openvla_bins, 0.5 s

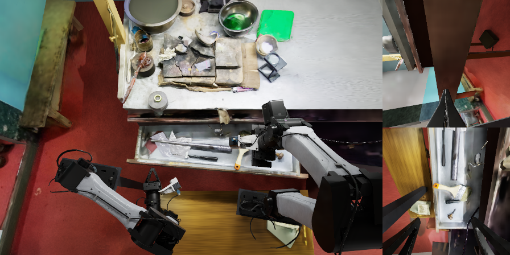R 224 77 797, -12 29 95, 8 -95 30, 93. L -164 183 956, -9 -90 43, 0 44 90, 0. Camera 792, 0 -30 -95

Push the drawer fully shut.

128 128 128 128 128 128 254 130 114 133 128 128 128 0
